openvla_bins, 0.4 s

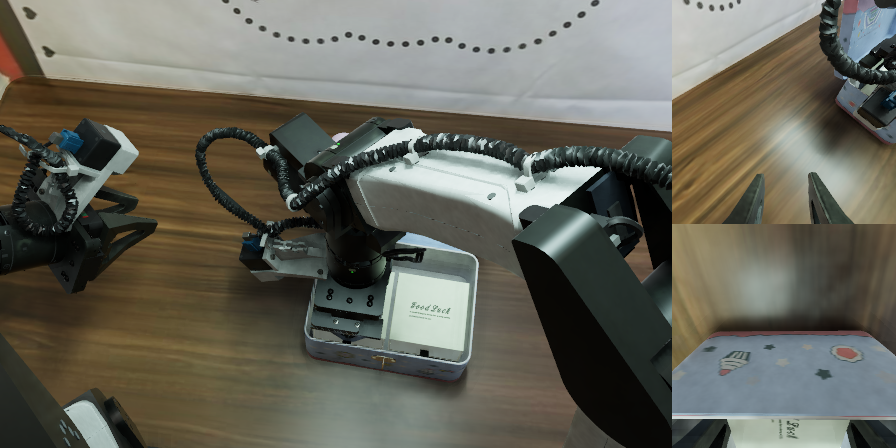R 20 80 721, 0 50 87, 17 -85 49, 78. L -197 -8 658, 63 -17 76, 64 67 -38, 31. Camera 708, 0 -49 -87

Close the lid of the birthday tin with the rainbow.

129 122 118 128 127 126 223 128 128 128 128 128 128 83
